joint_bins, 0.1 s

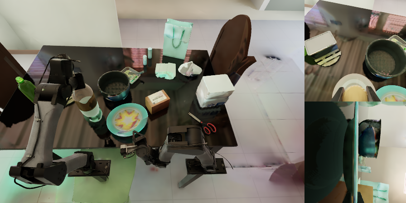R joints 85 118 37 62 55 -74, 171 77 56, 86 46 -21, 18 10 98, 7. L joints -4 65 86 -58 -15 -13, 309 335 353, 78 22 -59, 27 -96 0, 29. Camera -193 4 897, 57 -3 -82, -2 -100 2

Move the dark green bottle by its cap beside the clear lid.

128 128 128 128 128 128 0 128 128 128 128 128 128 40
